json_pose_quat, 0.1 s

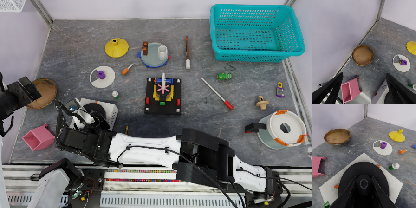R 210 260 88, 73 44 -53, 54 -84 4, 30. L 242 443 205, 61 37 -70, 53 -85 0, 95. Camera 5 -2 693, 38 3 -92, 1 -100 -3
{"right": {"position": [0.210, 0.260, 0.088], "rotation": [0.117, -0.837, -0.256, -0.469], "gripper": 0.030}, "left": {"position": [0.242, 0.443, 0.205], "rotation": [0.105, -0.887, -0.252, -0.371], "gripper": 0.095}}

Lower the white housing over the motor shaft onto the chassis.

{"right": {"position": [0.211, 0.261, 0.120], "rotation": [0.134, -0.832, -0.245, -0.478], "gripper": 0.000}, "left": {"position": [0.242, 0.443, 0.206], "rotation": [0.106, -0.887, -0.252, -0.372]}}
